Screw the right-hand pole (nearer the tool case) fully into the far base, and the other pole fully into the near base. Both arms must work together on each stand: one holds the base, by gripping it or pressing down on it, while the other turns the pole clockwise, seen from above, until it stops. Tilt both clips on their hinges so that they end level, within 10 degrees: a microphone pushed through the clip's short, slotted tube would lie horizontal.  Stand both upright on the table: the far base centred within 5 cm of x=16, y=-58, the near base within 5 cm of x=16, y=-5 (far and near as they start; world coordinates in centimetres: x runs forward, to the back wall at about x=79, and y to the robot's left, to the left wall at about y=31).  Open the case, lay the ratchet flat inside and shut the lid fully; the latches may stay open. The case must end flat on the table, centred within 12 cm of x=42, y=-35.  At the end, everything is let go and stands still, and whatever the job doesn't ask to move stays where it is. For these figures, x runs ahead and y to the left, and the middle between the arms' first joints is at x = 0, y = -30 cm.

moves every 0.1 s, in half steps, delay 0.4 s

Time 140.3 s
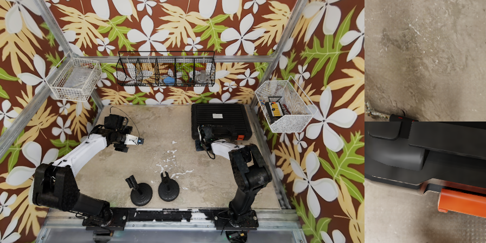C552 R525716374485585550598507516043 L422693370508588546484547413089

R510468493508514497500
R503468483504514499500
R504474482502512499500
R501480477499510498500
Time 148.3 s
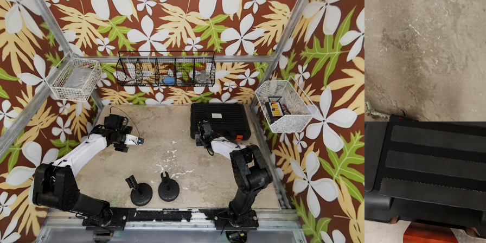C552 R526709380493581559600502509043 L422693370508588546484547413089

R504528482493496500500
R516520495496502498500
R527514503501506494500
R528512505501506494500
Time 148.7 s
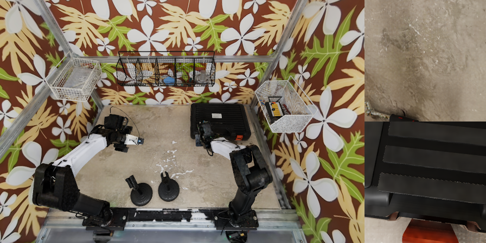C552 R526710380493581558600503508043 L422693370508588546484547413089

R522506496499508496500
R515504487498510497500
R509500481496510498500
R509502481496508498500
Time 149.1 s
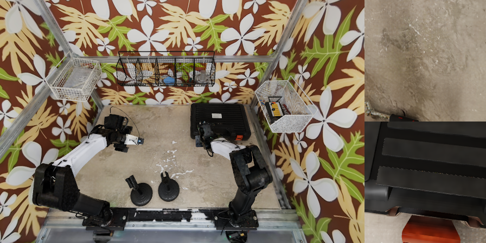C552 R527711379493581558600503508043 L422693370508588546484547413089

R505502479496508498500
R501504477494508499500
R500504476493508500500
R501502474493508500500
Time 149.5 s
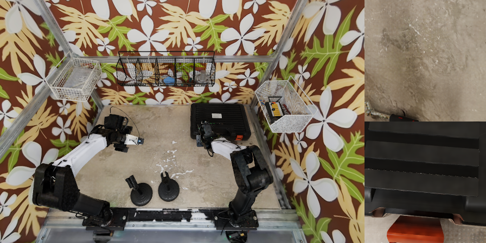C552 R529710379497581558600501503043 L422693370508588546484547413089

R503502480494506499500
R504502485
R503504490
R503506493
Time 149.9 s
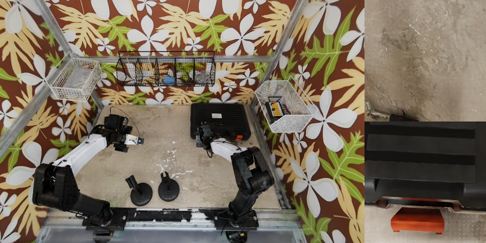C552 R528709377499582557600502500043 L422693370508588546484547413089

R504504495
R502504496
R502504496
R502504496
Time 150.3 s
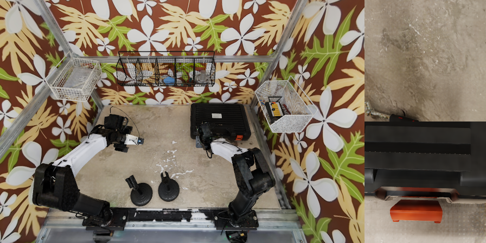C552 R528708375500583556600501498043 L422693370508588546484547413089

R502504496
R502504496
R502504496
R502504496
R502504496
R502504496
R502504496
R502504496
R502504496
R500504497
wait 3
R500494500498492497500
R500486500494486492500
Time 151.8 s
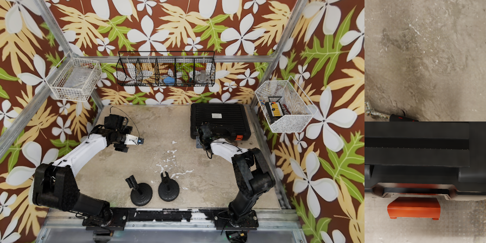C552 R529709375501583555600501498043 L422693370508588546484547413089

R500472500492474486500
R496458505491466484500
R494446509491456484500
R495446506488452484500
R505456504487448482500
R511466502484446482500
R518476504484444482506
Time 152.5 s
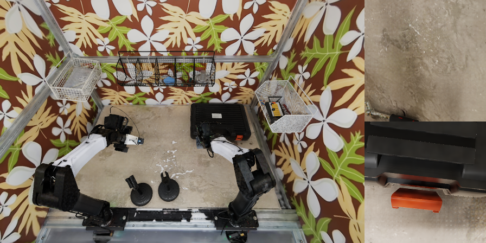C552 R529706374501586552600494508043 L422693370508588546484547413089

R523482508485442483506
R527494513485440486505
R531504515485438486500
R532512517485438489500
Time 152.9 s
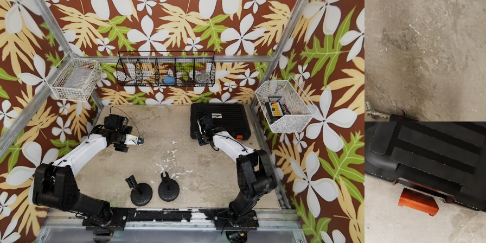C552 R530700375498588547595486529044 L422693370508588546484547413089

R529518516486436491500
R529516516487436492500
R526514516489434495500
R527512517492434496500
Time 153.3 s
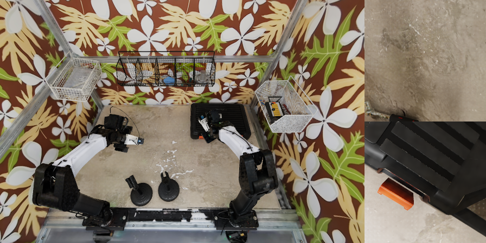C552 R536696377495590543583480551049 L422693370508588546484547413089

R527512517493432497500
R527512517494432499500
R526512516494432502500
R525514514496434505500
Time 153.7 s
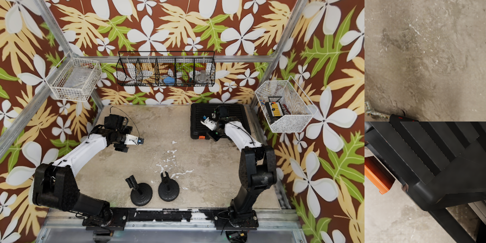C552 R544697380490593537566478572049 L422693370508588546484547413089

R521516512497440507500
R510516507497452507500
R504518505497458507500
R497520507499464508500
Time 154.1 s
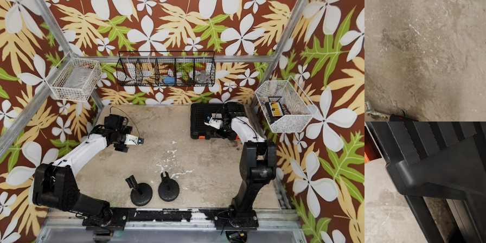C552 R551697384485593532543477587049 L422693370508588546484547413089

R501520509497470510500
R501520509497476510500
R499520508497482510500
R495522506495484511500
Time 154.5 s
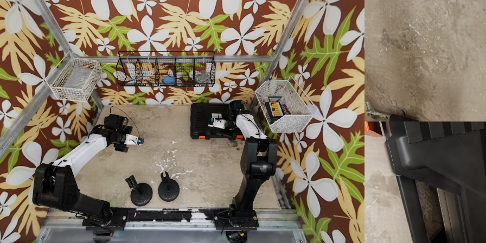C552 R555698386479593529524476594049 L422693370508588546484547413089

R496526508495486511500
R496524508495488511500
R496520505495492511500
R494514505497494510500
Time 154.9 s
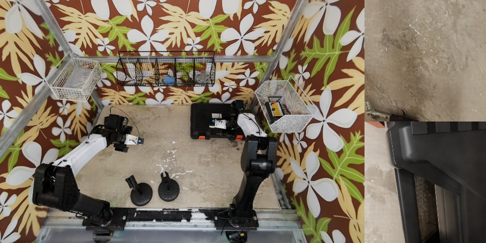C552 R556700387477593528515475596049 L422693370508588546484547413089

R494510505497494510500
R494510505497494510500
R494510505497496510500
R494510505497496510500
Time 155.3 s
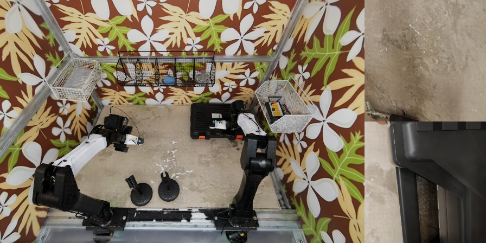C552 R556702387476593527512476596049 L422693370508588546484547413089

R494510505497496510500
R494510505497496510500
R494510505497496510500
R494510505497496510500
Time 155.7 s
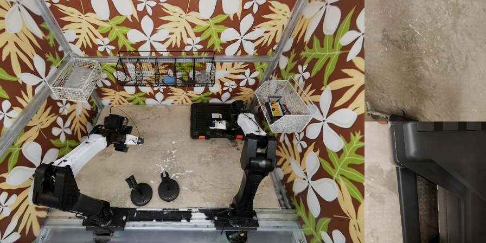C552 R556702387476593527512475596049 L422693370508588546484547413089

R495510504497496510500
R496508501497498507500
R496504498
R496500498
R498500497
R498500497
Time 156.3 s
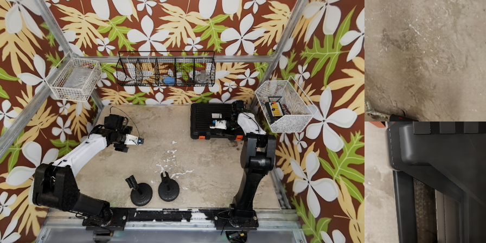C552 R556703388473593526511476596049 L422693370508588546484547413089

hold
hold
R498502497
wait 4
R499512498
R499522498
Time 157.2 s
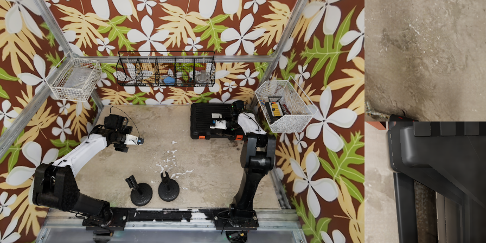C552 R556703388472592526511476596049 L422693370508588546484547413089

R500534500
R500548500
R500556500
R501556502
R501544504
R501536504
R501530504
R500530503
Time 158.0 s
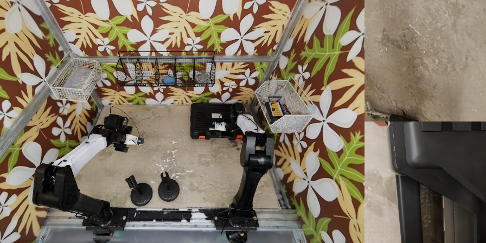C552 R556708388471593525511478597049 L422693370508588546484547413089

R500530500
R500530500
R499530498
R500530500
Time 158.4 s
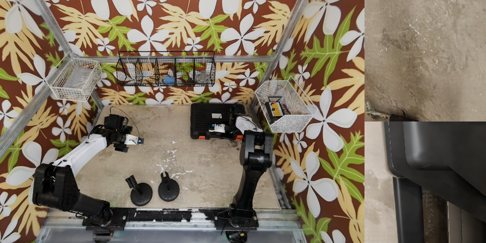C552 R556712389471592526511477597049 L422693370508588546484547413089

R500524500
R500518500
R500514500
R500512500
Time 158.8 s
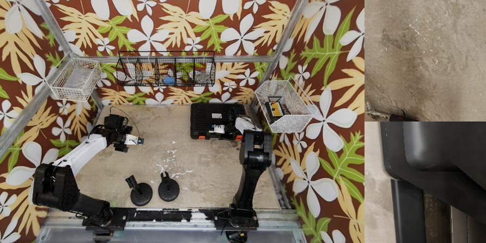C552 R556715389471592525511477597049 L422693370508588546484547413089

R500512500
R500512500
R500512500
R500512500
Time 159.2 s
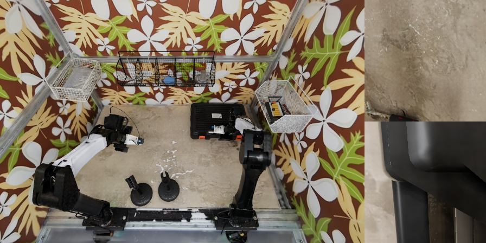C552 R556716389471593525511477597049 L422693370508588546484547413089

R500510500
R500508500
R500508500
R500506500
R500506500
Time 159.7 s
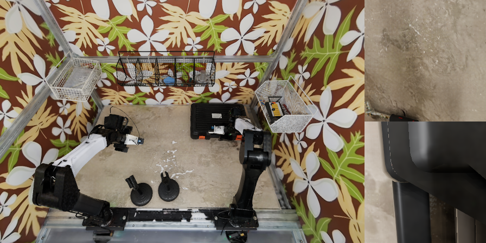C552 R556717389471592525511477597049 L422693370508588546484547413089

R500506500
R500506500
hold
hold
hold
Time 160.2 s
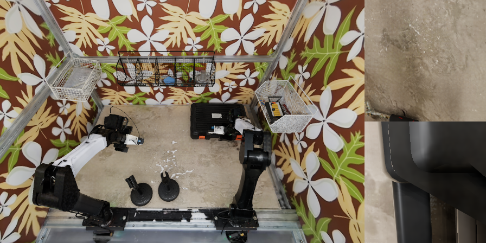C552 R556717389471592525511477597049 L422693370508588546484547413089

hold
R500500500500500500460
R500500500500500500460
R500500497498500501471
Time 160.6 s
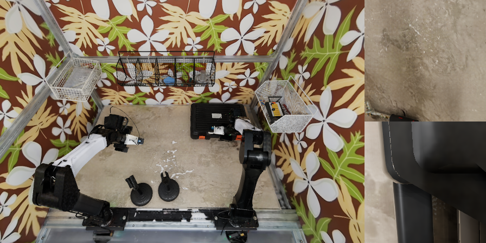C552 R556718389471592525511477597049 L422693370508588546484547413089

R502496506500504500484
R502496506498506501484
R502496506498506501484
R499482516505506504490
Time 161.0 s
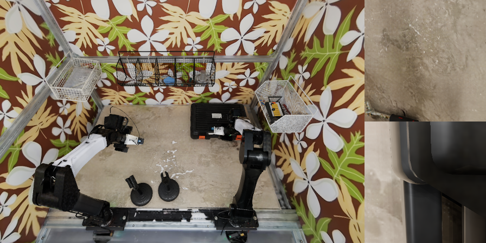C552 R556718388471593524508477597017 L422693370508588546484547413089

R496470525511504505490
R484458526513500508490
R474448529518496512490
R456448522516490515490
R441448513514486519490
R424448503514482522490
R405448495513478525490
R382448484512476526490
R360446473512474526490
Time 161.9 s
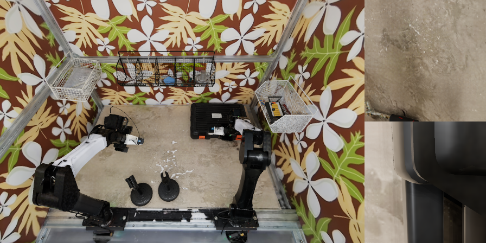C552 R556718388471593524507477597017 L422693370508588546484547413089

R368448474510474527490
R361446467509472526490
R355446464510470525490
R371446468509470523490
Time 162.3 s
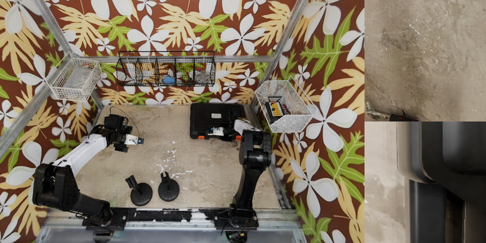C552 R553718387470592526507475597017 L422693370508588546484547413089

R359446461509466523490
R349444458512462523490
R367444463512464521490
R358444457512460521490
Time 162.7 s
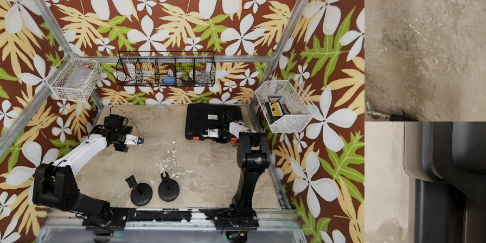C552 R545718385469591526508475597017 L422693370508588546484547413089

R348442454514458522490
R369442462514460522490
R387442470514462522490
R379440466515460521490
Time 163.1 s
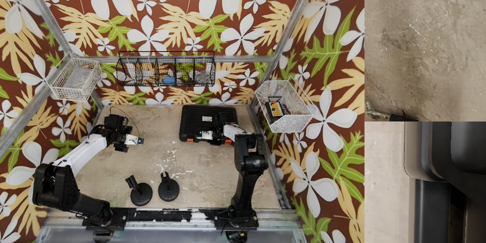C552 R536718381467591525507476597017 L422693370508588546484547413089

R367440460515460521490
R374438463515462521490
R358438457516458523490
R350436453516456523490
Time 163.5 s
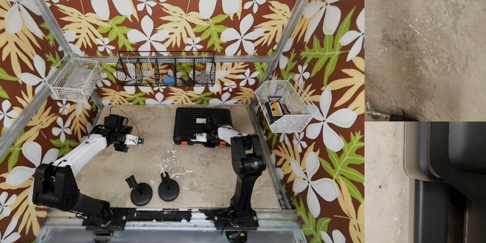C552 R527718377466591523504477597016 L422693370508588546484547413089

R370436460518458522490
R365434460518458522490
R360432456519458523490
R377432466519460523490
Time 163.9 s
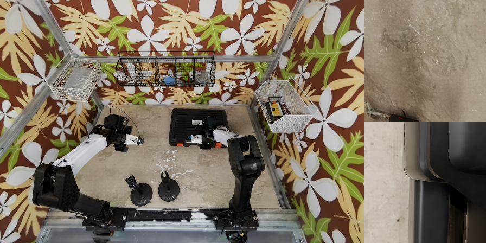C552 R520718374465591522503477597016 L422693370508588546484547413089

R371430462519460523490
R365428460520458525490
R379428469520462525490
R376426469520460525490
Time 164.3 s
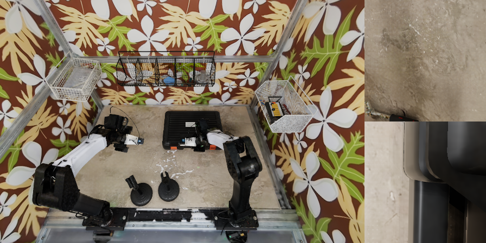C552 R510718370464591521499477597016 L422693370508588546484547413089

R375426470522460526490
R388426478522462526490
R389424479522462526490
R388424482522462526490
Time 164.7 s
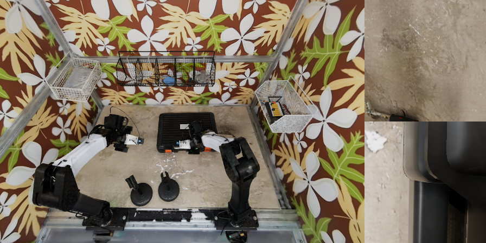C552 R503718366463591519496478597016 L422693370508588546484547413089

R397424488523464525490
R404422490524464527490
R413428492522466526490
R417432491520466525490
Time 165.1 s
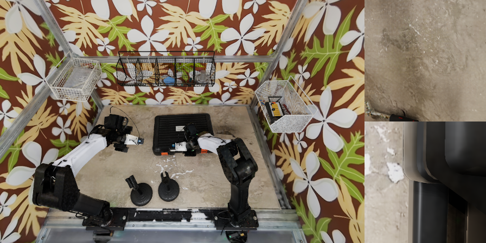C552 R497718363463591518494479598016 L422693370508588546484547413089

R422438487518466522490
R425444485515466521490
R425444485515466521490
R427450481514466519490
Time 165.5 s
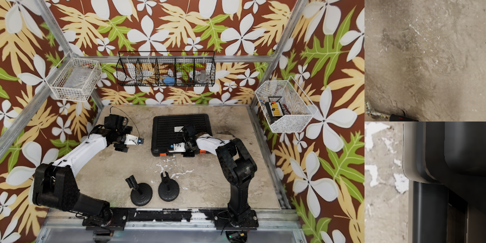C552 R496718362463591517494479598016 L422693370508588546484547413089

R430454479513466518490
R432458478512468516490
R434462474509468516490
R436466472508468514490
R436466472508468514490
R436466472508468514490
R436466472509468516490
R436466472509468516490
R436466472508468514490
R436466472509468516490
R436466472508468514490
R436466472508468514490
R445472475507472513490
R454476481505476511490
R468482486505484506490
R481490491504490505490
R489494495501494502490
R498498497500498500490
R496498498500498500530
R496498498500498500530
R496498498501498502524
R496496498
R496496498
R496494498
R498478497
R498462494
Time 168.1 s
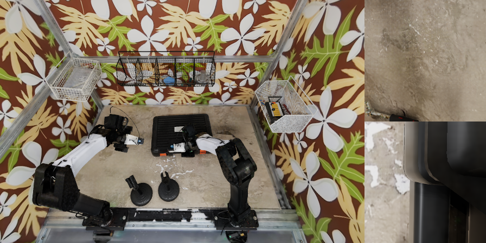C552 R496719361462591517494479598045 L422693370508588546484547413089

R500440490
R499418488
R500402493504506502500
R501396494507512503500
R509416489504524502500
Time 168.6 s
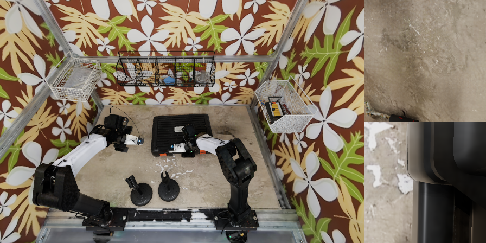C552 R496719361463592516493480598045 L422693370508588546484547413089

R520436483500532500500
R527454483499542498500
R536470481496550498500
R541480478496554498500
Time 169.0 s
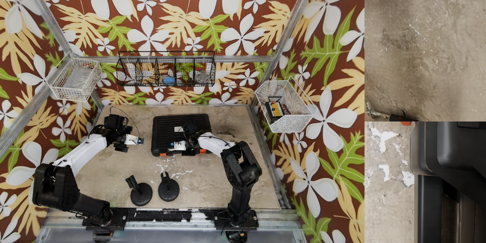C552 R497710359462591517496480598045 L422693370508588546484547413089

R540480484500556500500
R538476487501558502500
R534472493505558504500
R533470498509558506505
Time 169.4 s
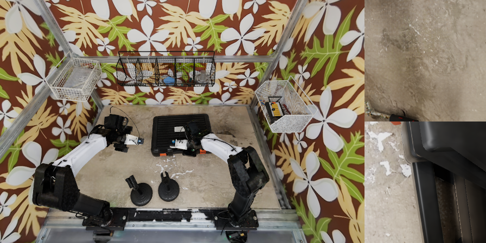C552 R500706357465591521513483598045 L422693370508588546484547413089

R533470498510558507505
R533470498510558507500 L529502499499498498473
R533470501511558509500 L558504498498496497473
R528470502511554509500 L582506497496494495460
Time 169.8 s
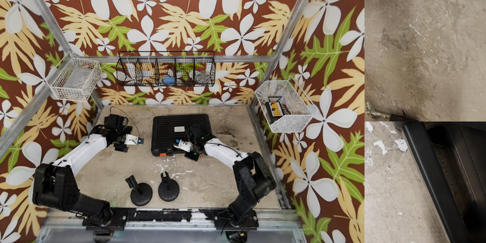C552 R506706353472593525538487592046 L422693370508588546484547413089

R527472503513548508500 L586504502498488494460
R524472505513544508500 L581500506498484494471
R516472508514532505500 L550498508499484496490
R516472508514532505500 L550498508500482497483
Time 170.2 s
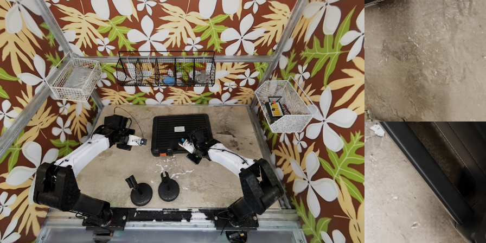C552 R511706350477592531560488579049 L428693369510589545483546413057

R516472505515532507500 L557500503500482497484
R521472502515536507500 L574500503500484497493
R516470505515530507500 L558500502499486496500
R516470508515530507500 L554500503499484496496
